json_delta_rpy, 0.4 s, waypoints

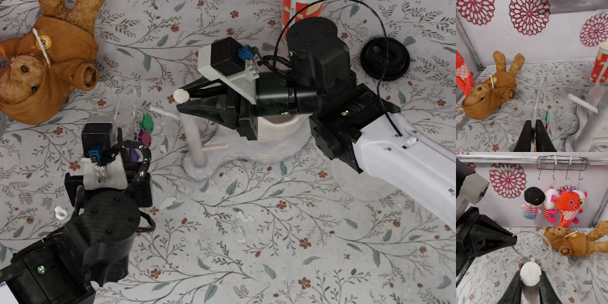R 315 82 248, 0 99 -17, 100 0 0, 20. L 273 180 216, 97 7 -24, 5 -99 -10, 4. Camera -12 -3 893, 37 4 -93, 2 -100 -4

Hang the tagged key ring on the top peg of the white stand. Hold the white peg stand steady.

{"right": {"grip": 0.17}, "left": {"position": {"x": 4.4, "y": -42.8, "z": -8.9}, "rotation": {"roll": 0.2, "pitch": 0.9, "yaw": -0.8}, "grip": 0.00}}
